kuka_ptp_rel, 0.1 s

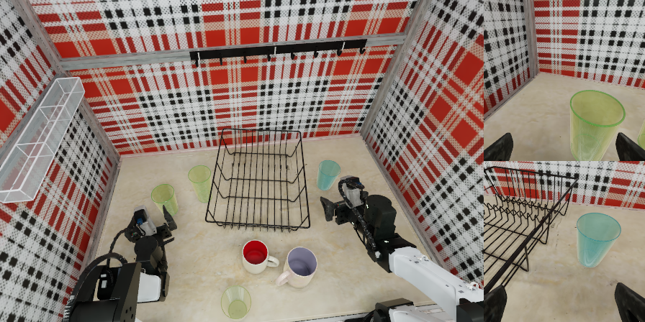R joints 3 65 24 20 -8 -3, 354 -260 150, 91 19 -36, 21 -98 0, 94. L joints -1 92 12 75 -16 -5, 367 345 132, 96 26 -6, 26 -96 5, 94. Camera -71 69 856, 65 -4 -75, -10 -99 -3

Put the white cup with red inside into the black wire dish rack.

R: PTP_REL {A1 3.50, A2 -0.55, A3 4.33, A4 -9.01, A5 -0.07, A6 -1.27}
